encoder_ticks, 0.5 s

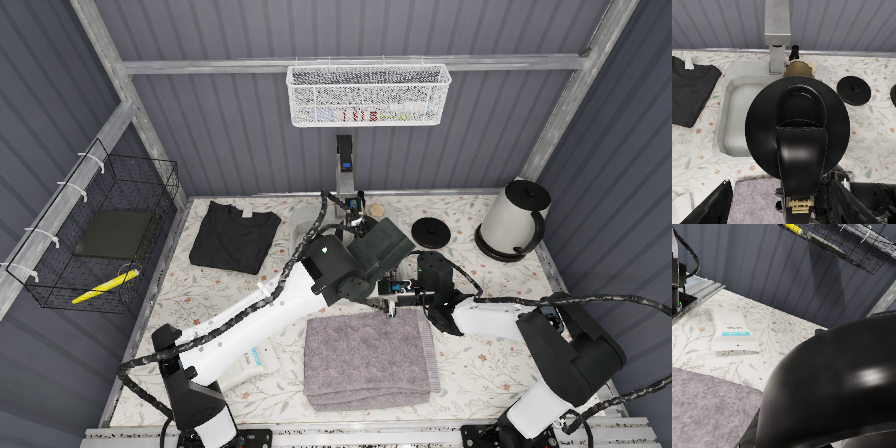R joints 31 96 40 40 -55 -35, 269 20 165, 4 99 -14, 93 1 37, 19. L joints -59 96 107 -68 -39 -48, 291 27 311, 76 -3 -65, -1 -100 4, 70. Camera -124 64 888, 64 -1 -77, -2 -100 -1
2406,3136,2506,2506,1418,1653,19,1376,3144,3267,1273,1601,1506,70

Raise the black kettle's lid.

2429,3207,2520,2550,1445,1634,0,1361,3196,3340,1200,1571,1468,60
